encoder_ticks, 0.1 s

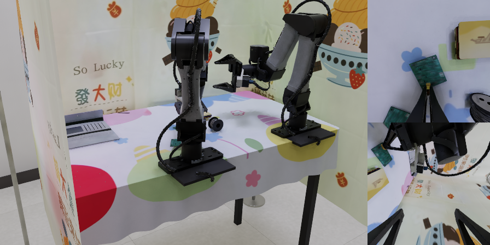R joints 3 82 18 61 -72 -100, 261 -58 172, 27 96 -2, -10 5 99, 93. L joints -37 68 29 -32 -11 -28, 199 116 26, 37 -6 -93, -14 -99 0, 7. Camera -823 785 523, 78 -50 -37, -54 -84 0
2083,2984,2247,2739,1234,912,93,1622,2819,2377,1686,1928,1733,7

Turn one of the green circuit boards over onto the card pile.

2083,3002,2242,2761,1234,911,93,1626,2774,2464,1553,1936,1733,0
